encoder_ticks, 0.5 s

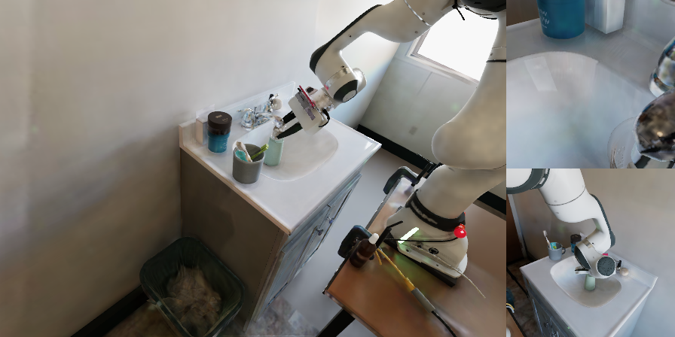R joints -39 21 26 -136 83 147 -100, 534 -16 15, 43 59 -68, 80 -60 0, 43. Camera 117 742 579, 41 -63 -66, -75 -65 15
1604,2288,2347,503,2995,3717,912,43

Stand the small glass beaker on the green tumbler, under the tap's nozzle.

1604,2285,2351,499,2995,3728,916,37
